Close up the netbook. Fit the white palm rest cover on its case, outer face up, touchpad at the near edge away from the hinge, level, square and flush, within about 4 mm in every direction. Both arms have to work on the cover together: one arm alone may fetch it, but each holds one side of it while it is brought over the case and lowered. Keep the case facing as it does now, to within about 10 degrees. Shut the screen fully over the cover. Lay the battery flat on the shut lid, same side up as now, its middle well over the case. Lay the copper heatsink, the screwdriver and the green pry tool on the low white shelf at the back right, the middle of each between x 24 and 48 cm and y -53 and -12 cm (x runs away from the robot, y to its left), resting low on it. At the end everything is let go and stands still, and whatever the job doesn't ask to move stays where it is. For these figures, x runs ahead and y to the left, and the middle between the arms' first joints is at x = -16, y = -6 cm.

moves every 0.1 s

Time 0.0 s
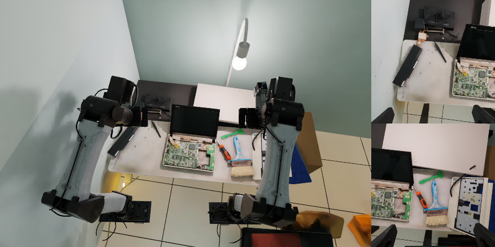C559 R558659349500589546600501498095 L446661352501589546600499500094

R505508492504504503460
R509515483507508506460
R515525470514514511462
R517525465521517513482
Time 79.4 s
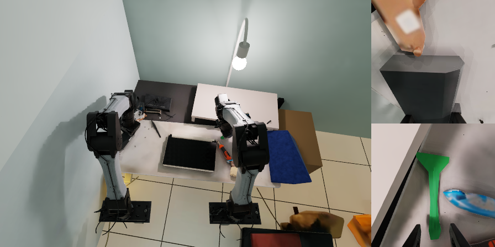C559 R549728370523597507533499406036 L422732373481597486587509451042

R500521500 L500500500501500500460
R498513501 L500500500501500500460
R498507501 L501488501
R498506499 L502477501
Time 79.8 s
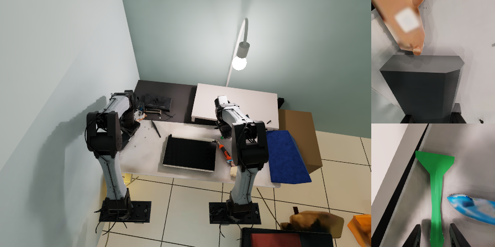C559 R549730371523597509533501406036 L422732372481597486587509451042

R498506497 L506458500500496500490
R499506497 L509439500501491501490
R499505497 L517430497502479501490
R498503498 L524430489501469501490
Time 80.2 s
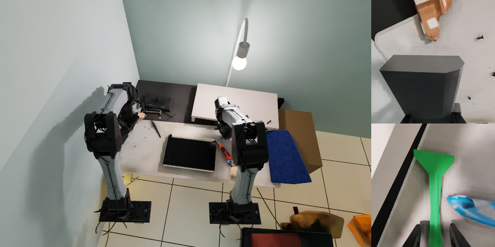C559 R549731371523597509534501406036 L424719375482597486591511461042

R498502499 L541444477500462500490
R499501499 L553459468500459499490
R499501499 L564470463500456498490
L568474464502454497490
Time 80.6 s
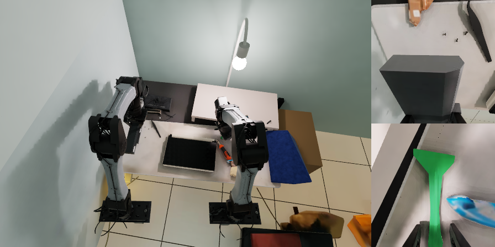C559 R549732371523597509535500406036 L440709369489598483599510495042

L569478465501452497490
L568480466500451497490
L568481468499451497490
L568482467498451497490
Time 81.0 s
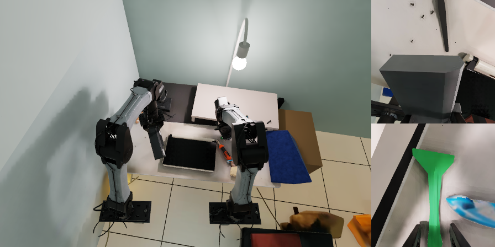C559 R549732370523597509535500406036 L461705362499598482593507535042

L568481467496450498490
L568480467495450498490
L564492471494452500490
L560502476495454500490
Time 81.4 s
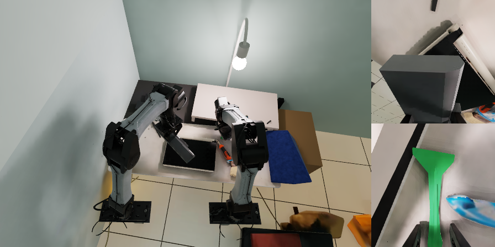C559 R549732370522597509535500406036 L482704352507598479571510570042

L544521485497462500490
L529538491497470500490
L517540497498480499490
L513532504501487498490
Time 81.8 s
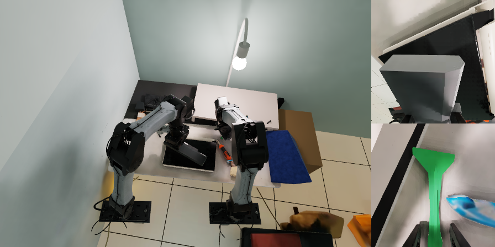C559 R549732370522597509535500406036 L488715348509597478550515585042

L514525506503493496490
L512524504502496497490
L510521502500498498490
L509517502
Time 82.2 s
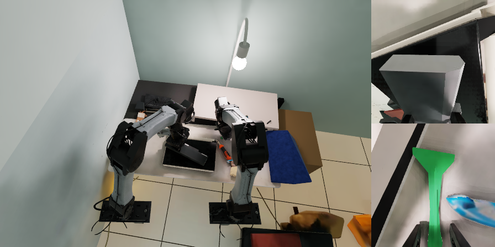C559 R549732370522597509535500406036 L489722349511597481547512587042

L508512501
L507507499
L506503498
L506502497
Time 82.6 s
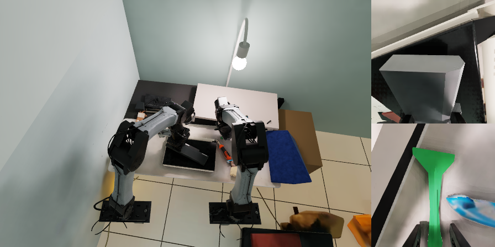C559 R549732370522597509535500406036 L490723350512598482547511588042

L505502496
L505502496
L504502497
L504501498
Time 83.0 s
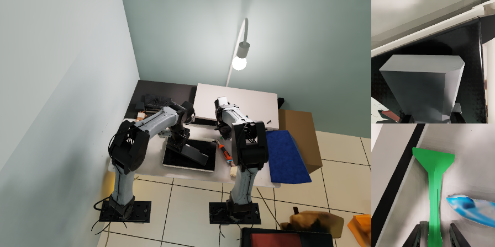C559 R549732370522597509535500406036 L490724349513597480546512588042

L503500499
L502499500
hold
L500499502
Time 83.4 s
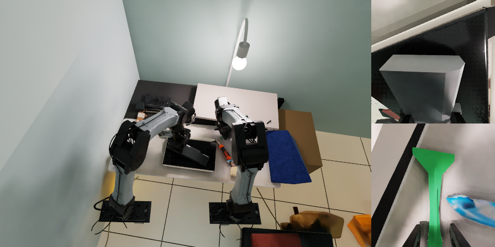C559 R549732370522597509535500406036 L491724349513597479546513588042

L500499502
L499499501
hold
hold
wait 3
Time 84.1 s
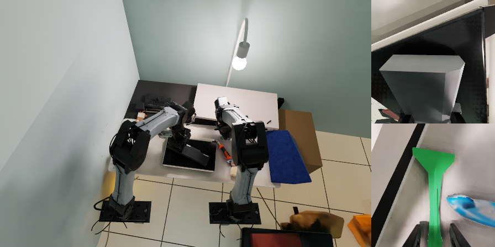C559 R549732370522597509535500406036 L491724349513597479546512588042

R500500500500500500464 L499499500501500500529
R500500500499500500464 L499499500501500500529
R500500500500500500485 L499499500500500500525
R500500500500500500488
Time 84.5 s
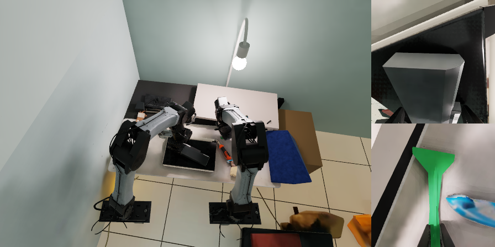C559 R549732370522597508535500406013 L491724349513597479546513588069

R500500500500500500488
R500500500500500500488
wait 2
L500488500
L500477500
R500491499 L490472511505506500500
R499482498 L479472520509513502500
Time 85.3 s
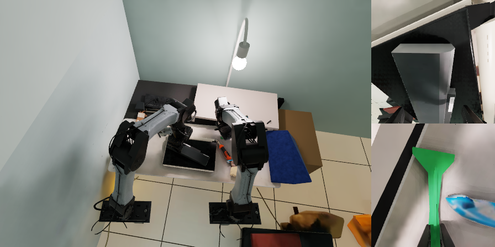C559 R549732370522597508535499406013 L491719350513597481548511587069

R497475488 L463484532513522504500
R496469481 L451494544516528506500
R498453482 L445502550519533508500
R501443483502499500490 L445504553521537508500
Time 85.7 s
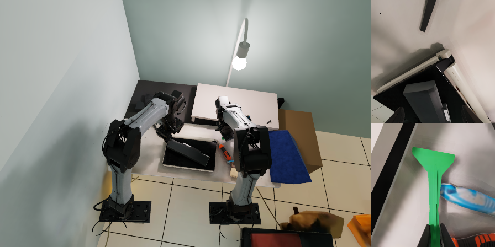C559 R549724365523597507535499406013 L477717362506599492566502575069

R512438496501494500490 L448505555523539508500
R521435508501489500490 L449505556523540508500
R538451526501479500490 L449505559524540508500
R550468536500471500490 L450504561525540507500
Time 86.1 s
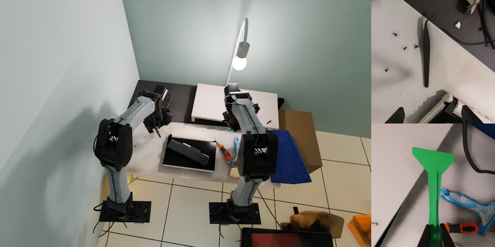C559 R557707371521597512543502410013 L461719376501600509587495548069

R556484545499464500490 L451503563526541507500
R555495552498460499490 L453501564527541507500
R550500553499458500490 L456500564527540508500
R547499553500458500490 L460499562527539507500
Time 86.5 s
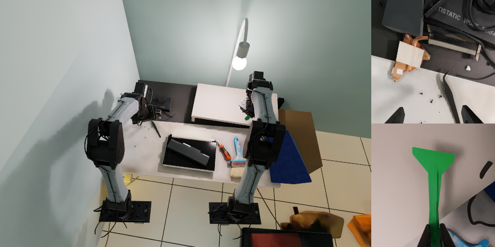C559 R576706386517597515569499427013 L443721390501596528599495516069

R532510540501466500490 L472501552523534506500
R519523526501474500490 L482506542519529505500
R505525512501483500490 L494509528513521503500
R500520511503489500490 L501511519508514502500
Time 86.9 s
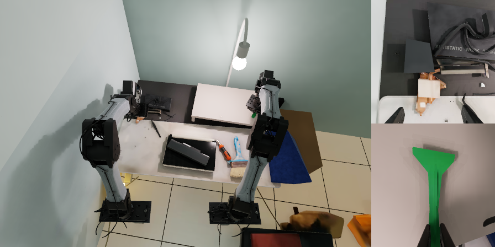C559 R582713392512598516583499444013 L436720399504591541600499491069

R501510512504493500490 L502510513506508500500
R501503512505496499490 L501509510504505500500
R500501510504497500490 L501509509503503499500
R500501509503498500490 L500509508503502499500
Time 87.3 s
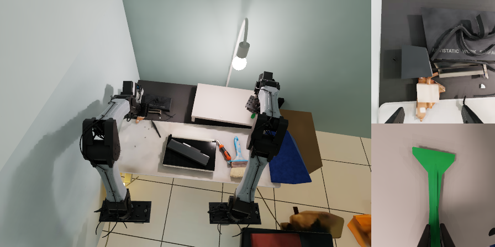C559 R582714393512598517585499447013 L437720400506590543599500487069

R501501508503498500490 L499508507503501499500
R500501508503498500490 L499505505
R500501507503499500490 L499501505
R500500505 L500498504
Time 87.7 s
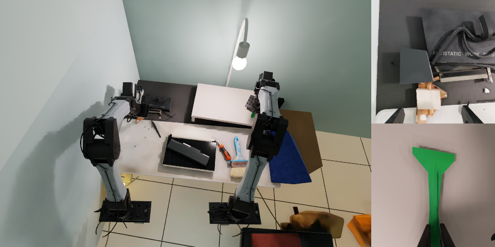C559 R582714395512597519585500448013 L437722402507589545599500486069

R500500503
hold
hold
hold
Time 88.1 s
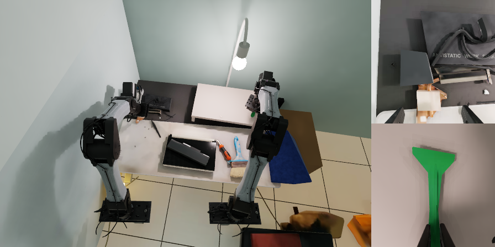C559 R582714395512597520585501448013 L437722402507589545599500486069

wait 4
R500500499500500500522 L499508499
R500500499500500500522 L499516500499498500500
R500500499500500500518 L499524500
L499528500
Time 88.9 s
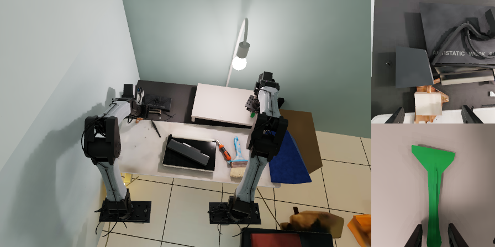C559 R582715395511597520585501448033 L437727402507590544599499486069

R499486500500498500500 L500523501
R499474499500496500500 L500517503502498500500
R491467490500485500500 L500507504503498500500
R483466481501475500500 L500502504503498500500
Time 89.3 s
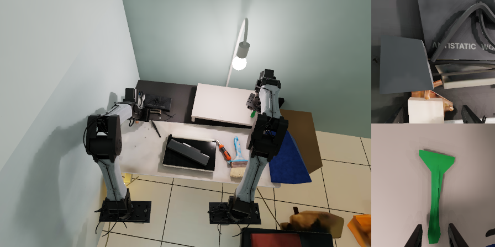C559 R582711394510597520589500454033 L437733401507590543599499486069

R468480464500469500500 L500500503
R459487454501468500500 L499500502
R451494450504466499500
R446499453507463499500
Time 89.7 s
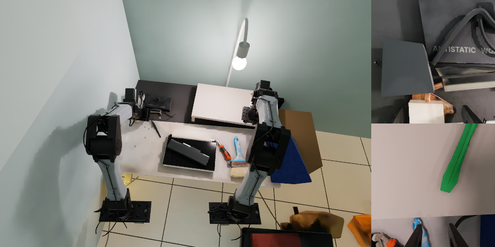C559 R570713375502599516598500482033 L437733402507589545599499487069

R443503453508461500500
R444504454508460500500
R447504457509462500500
R449505458508463500500
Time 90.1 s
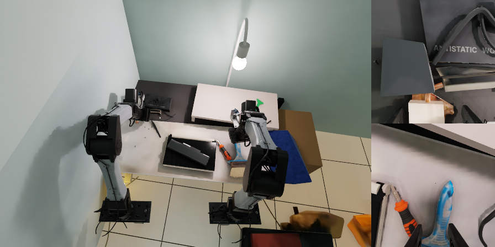C559 R552718355494598517598502521033 L437733402507589545599499488069

R460505469507469501500
R470505479507474501500
R483501493506484501500
R490497500505491501500
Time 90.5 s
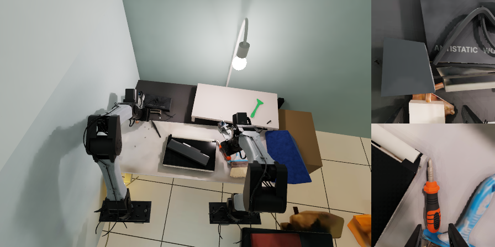C559 R544722347490598517590502543033 L437733402507589545599499488069

R494492505505495501500
R496492504505497501500
R496492503504497501500
R496492502503498501500
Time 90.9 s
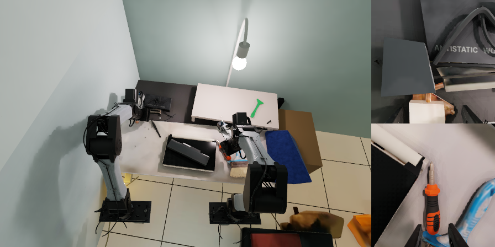C559 R544721347489598519589501545033 L437733402507589545599499488069

R496494501502498501500
R497496501
R499498500
hold
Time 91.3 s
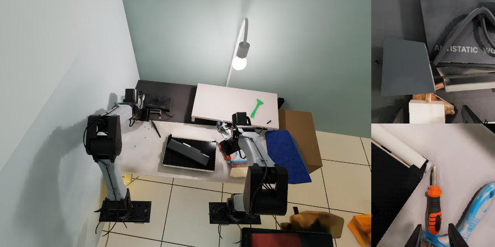C559 R543720348488597520589501546033 L437733402507589545599499488069

hold
hold
R501508498500501500513 L500499500500500500460
R502517496500502500513 L500499500500500500460
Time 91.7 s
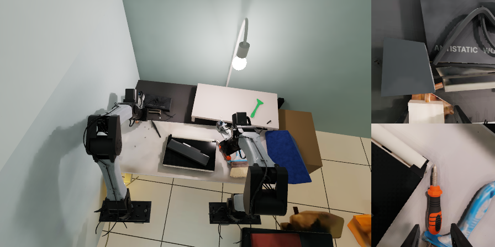C559 R543721347488597520589501547042 L437733402507589545599499488049

R502526496500502500507 L500499500500500500460
R502531497 L500499500500500500460
R503528502 L500499500500500500460
R503526505 L500499500500500500460
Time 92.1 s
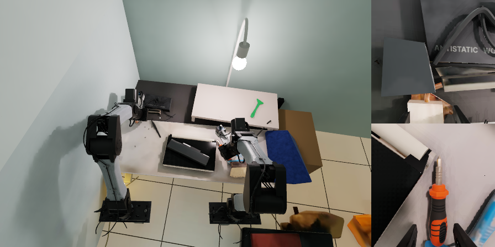C559 R543728345488597520589501546045 L437733402507589545599499488048

R502519504 L500498493
R502512504 L500497486
R502508502 L499491480
R502508500 L498484478
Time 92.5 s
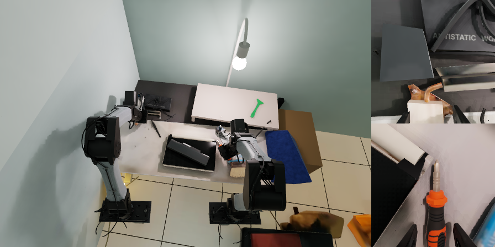C559 R543730347488597522589500547045 L436733398507589544599499488048

R502508498 L502465485
R502509498 L505447491502501500490
R501508497 L518430499503502500490
R501505498 L530419505504503499490
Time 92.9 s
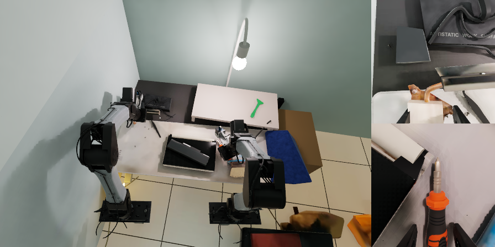C559 R543732346488597521589501546045 L438719395506589545599500487048

R501502499 L554435507504504498490
L569459502502503498490
L578483498499502498490
L579495501498500499490
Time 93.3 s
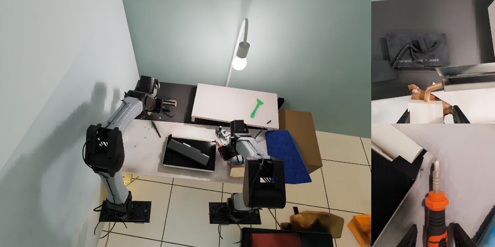C559 R543732347488597521589501546045 L463705397512587548598498478048

L576500508499499499490
L574502510
L574500510501497499490
L575497510502498499490
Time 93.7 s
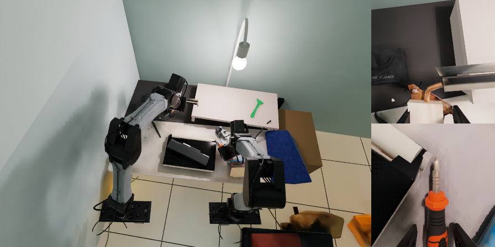C559 R543732347488597521589501546045 L490705400515587547597497475048

L572497509
L568499509501498500490
L557502507500498500490
L546506505
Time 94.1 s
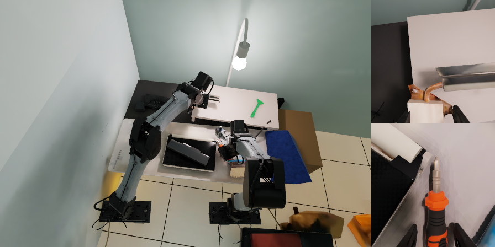C559 R543732347488597521589501546045 L515703404519585550596495472048

L533518502499497502490
L525529501499498502490
L511534499498498503490
L505528503499498502490
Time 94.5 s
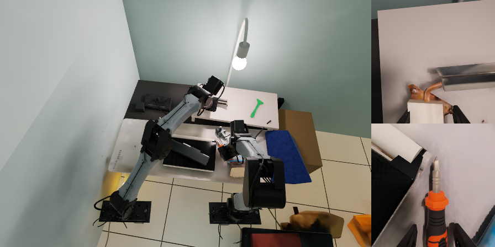C559 R543732347488597521589501546045 L524710403518586548596496472048

L502516505
L502509506
L502506506
L501505505
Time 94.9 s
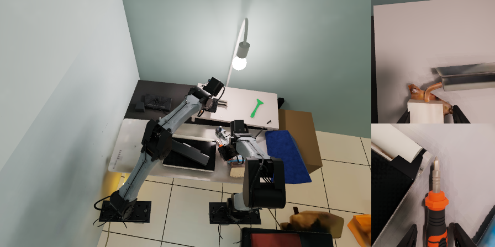C559 R543732347488597521589501546045 L524712403517586548596496472048

L501506505
L501506505
L501506504
L500506502
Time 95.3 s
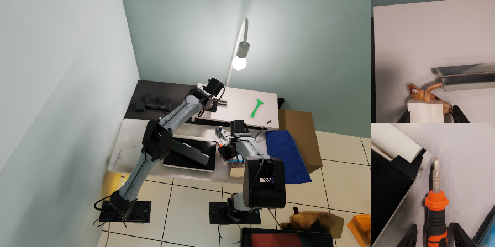C559 R543732347488597521589501546045 L524713404517586549596497473048

L500503501
hold
L500498500
hold
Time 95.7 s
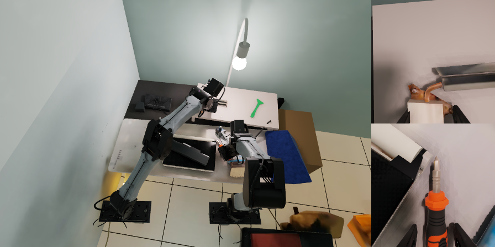C559 R543732347488597521589501546045 L524714405517585549596497473048

hold
hold
L500498500
L500497500
L500497500
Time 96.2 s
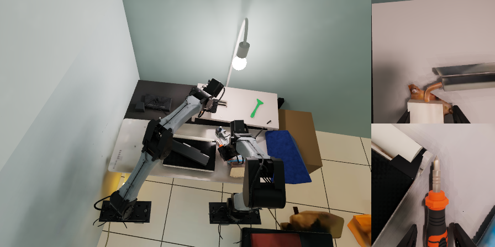C559 R543732346488597521589501546045 L524714405516586549596497473048

R501500500500500500460 L500497500501500500515
R500500500500500500460 L501497500501500500515
R500500501500500500474 L500497500501500500514
R500500501500500500478 L499497500
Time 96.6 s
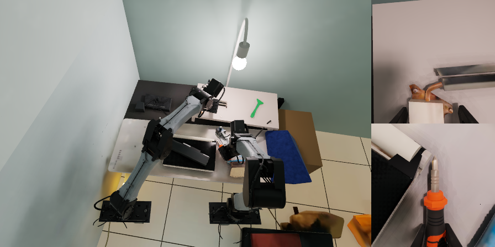C559 R543732346488597520589501545023 L524714405516585549596497474062

R500499501500500500477 L500497500
R500499501500500500477 L500497500
L500496500
L500496500
L500486499
L499477498501500499500
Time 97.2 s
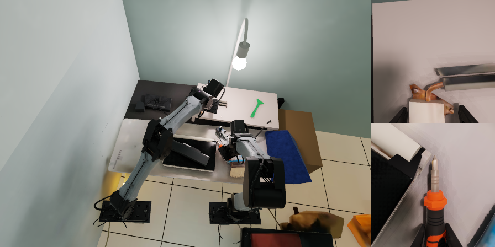C559 R543732346488597520589501545024 L524714405516585550596497474062

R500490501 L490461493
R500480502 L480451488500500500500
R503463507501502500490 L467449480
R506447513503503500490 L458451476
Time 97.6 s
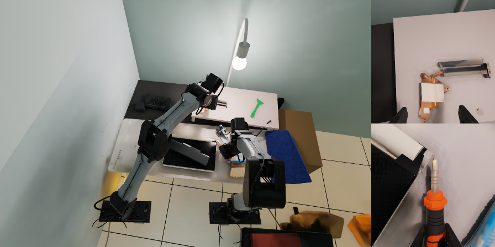C559 R543727347488598518589503545024 L519701400516585550596497474062

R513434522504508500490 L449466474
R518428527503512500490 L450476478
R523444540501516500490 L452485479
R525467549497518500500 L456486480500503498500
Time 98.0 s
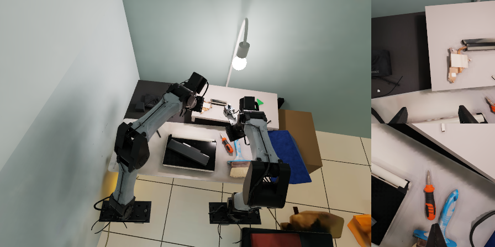C559 R549705361491596526594499535000 L501693391513586549597499476062

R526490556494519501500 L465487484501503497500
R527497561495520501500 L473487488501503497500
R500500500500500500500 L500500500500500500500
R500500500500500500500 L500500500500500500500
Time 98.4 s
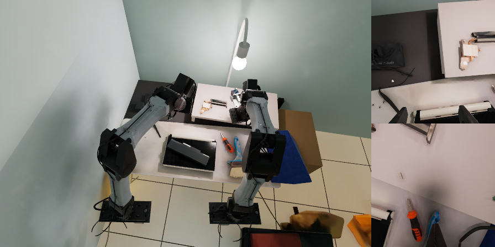C559 R555707374494598520598502522000 L493689387514585551597498476062

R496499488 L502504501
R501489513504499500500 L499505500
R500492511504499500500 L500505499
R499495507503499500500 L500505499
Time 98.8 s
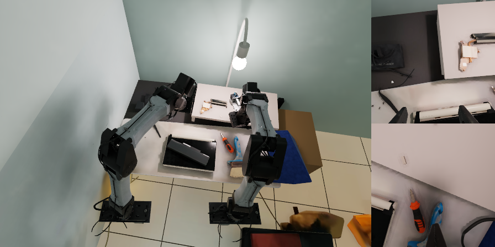C559 R554707373494598519597502523000 L493689387514585551597498476062

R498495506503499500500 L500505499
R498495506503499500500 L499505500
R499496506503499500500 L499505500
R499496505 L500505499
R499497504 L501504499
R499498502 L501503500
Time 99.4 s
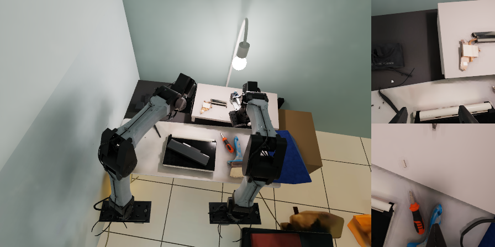C559 R555706374494598521597501523000 L493689387514585551597498476062

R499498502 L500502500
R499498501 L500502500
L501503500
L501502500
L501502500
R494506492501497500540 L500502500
